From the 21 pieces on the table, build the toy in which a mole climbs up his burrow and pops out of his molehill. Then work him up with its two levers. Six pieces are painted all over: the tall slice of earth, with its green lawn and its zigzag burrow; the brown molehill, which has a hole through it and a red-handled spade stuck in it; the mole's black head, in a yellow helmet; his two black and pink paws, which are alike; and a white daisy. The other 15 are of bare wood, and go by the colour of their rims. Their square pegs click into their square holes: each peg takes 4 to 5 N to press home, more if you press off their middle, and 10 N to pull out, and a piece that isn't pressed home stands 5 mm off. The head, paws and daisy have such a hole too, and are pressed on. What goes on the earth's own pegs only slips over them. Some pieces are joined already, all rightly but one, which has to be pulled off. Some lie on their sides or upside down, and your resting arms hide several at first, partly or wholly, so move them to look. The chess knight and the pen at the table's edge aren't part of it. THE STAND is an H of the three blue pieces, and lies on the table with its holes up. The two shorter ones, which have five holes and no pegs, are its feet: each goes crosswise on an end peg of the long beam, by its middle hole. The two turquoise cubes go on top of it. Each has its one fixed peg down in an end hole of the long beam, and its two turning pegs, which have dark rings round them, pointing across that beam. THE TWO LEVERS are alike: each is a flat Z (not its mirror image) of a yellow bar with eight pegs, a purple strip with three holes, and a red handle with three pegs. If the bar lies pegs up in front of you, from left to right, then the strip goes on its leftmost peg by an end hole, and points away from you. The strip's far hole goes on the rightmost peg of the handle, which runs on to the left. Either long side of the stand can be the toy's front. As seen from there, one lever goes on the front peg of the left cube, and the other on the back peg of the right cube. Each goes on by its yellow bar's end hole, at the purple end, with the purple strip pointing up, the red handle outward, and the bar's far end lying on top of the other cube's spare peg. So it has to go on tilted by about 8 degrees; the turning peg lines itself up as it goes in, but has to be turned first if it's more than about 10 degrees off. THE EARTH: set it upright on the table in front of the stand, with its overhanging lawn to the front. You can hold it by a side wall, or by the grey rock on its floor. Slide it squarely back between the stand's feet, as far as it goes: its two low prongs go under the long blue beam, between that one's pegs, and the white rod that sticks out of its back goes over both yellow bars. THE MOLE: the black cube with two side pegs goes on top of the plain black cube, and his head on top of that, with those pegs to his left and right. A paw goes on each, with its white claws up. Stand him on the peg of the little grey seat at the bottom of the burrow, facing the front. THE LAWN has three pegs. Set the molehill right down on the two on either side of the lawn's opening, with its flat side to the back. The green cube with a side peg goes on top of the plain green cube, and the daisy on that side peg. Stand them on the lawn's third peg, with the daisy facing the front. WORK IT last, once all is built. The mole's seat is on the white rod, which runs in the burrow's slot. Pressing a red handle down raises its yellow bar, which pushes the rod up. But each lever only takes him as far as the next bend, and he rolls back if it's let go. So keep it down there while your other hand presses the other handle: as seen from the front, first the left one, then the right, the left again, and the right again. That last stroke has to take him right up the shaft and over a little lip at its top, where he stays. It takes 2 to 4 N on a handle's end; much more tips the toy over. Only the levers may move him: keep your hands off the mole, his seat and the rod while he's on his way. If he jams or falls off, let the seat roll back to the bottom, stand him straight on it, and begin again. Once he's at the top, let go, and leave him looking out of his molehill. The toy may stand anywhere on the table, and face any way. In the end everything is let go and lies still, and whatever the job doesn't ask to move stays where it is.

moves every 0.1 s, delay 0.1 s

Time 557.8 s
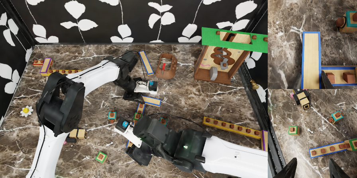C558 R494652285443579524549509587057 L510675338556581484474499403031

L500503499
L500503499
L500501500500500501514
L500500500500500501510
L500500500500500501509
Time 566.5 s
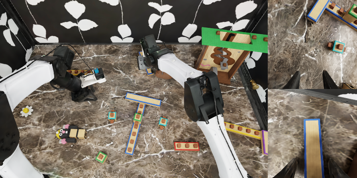C558 R512678397487579559598501520057 L457659336550586508528493404041

R500501504
R500501504
R500501503
R500501503
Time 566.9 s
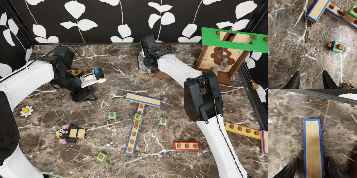C558 R512678397486579560598502520057 L457659336550586508528493404041

R500501503
R500501503
R501501502
R501501502
R501501502
R501501502
R500501502
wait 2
R501501502500501500460 L504499498499498501516
R500501501500501500460 L508499496498495502516
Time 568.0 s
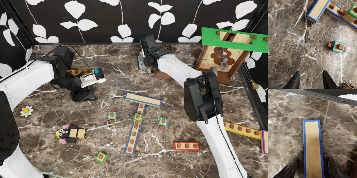C558 R512678397486579560598502520048 L457659336550586508528493404044

R501502501500501500461 L517498493497490504509
R501502500500501500470 L524497491496486506500
R501502500500501500471 L532496489495482508500
R501502500500501500471 L533495491494478509500
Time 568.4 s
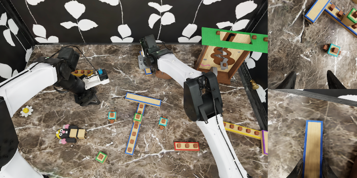C558 R512678398486578561598502520031 L462658332545589507536489407056

R501502500 L531496492493475510500
L530496492493473510500
R501493498 L530494494494472510500
R501484495 L531491495495472510500
